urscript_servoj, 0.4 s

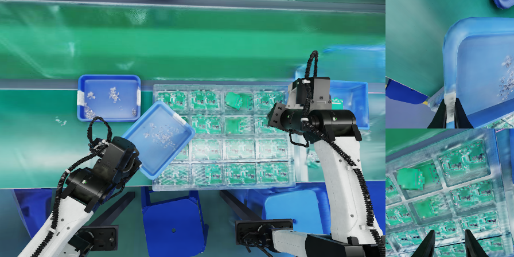R joints 0 106 94 -67 -1 19, 392 -305 159, 19 2 -98, -31 -95 -8, 37. L joints -30 88 60 -50 6 -79, 257 140 101, 14 -19 -97, 72 -65 23, 10. Camera 295 -2 816, 10 -7 -99, -1 -100 7
servoj([0.0041, 1.8474, 1.6482, -1.1733, -0.0235, 0.3280]) # right
rq_move(156) # right
servoj([-0.5307, 1.5316, 1.0510, -0.8672, 0.0963, -1.3751]) # left
rq_move(229) # left

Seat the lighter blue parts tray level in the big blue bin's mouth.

servoj([0.1376, 1.8249, 1.6438, -1.2060, -0.0948, 0.5443]) # right
rq_move(158) # right
servoj([-0.6522, 1.6207, 1.1599, -0.8043, 0.0198, -1.6427]) # left
rq_move(255) # left
